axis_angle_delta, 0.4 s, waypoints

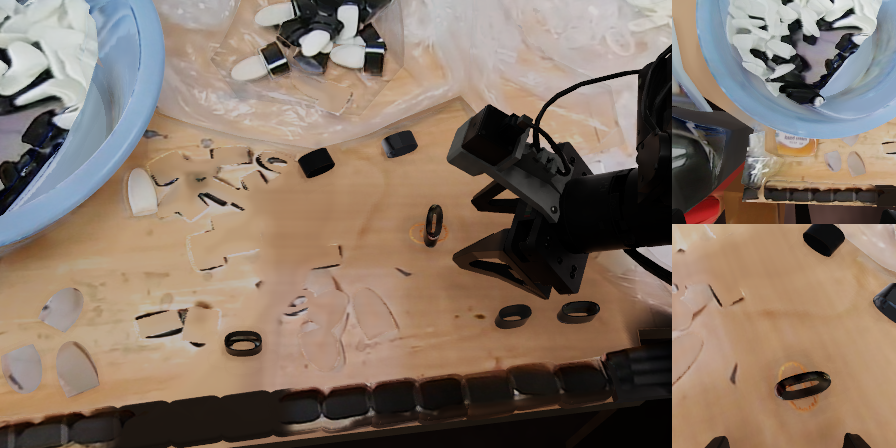R 315 -177 45, 29 64 -71, 88 -46 -6, 55. L 274 282 310, 44 2 -90, 3 -100 -1, 92. Camera 2 3 699, 45 -9 -89, -11 -99 4

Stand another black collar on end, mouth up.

right position: 1.9 0.7 0.2; rotation: 0.63 -0.41 0.66 19.5; gripper: 5.6
left position: 0.0 0.0 0.0
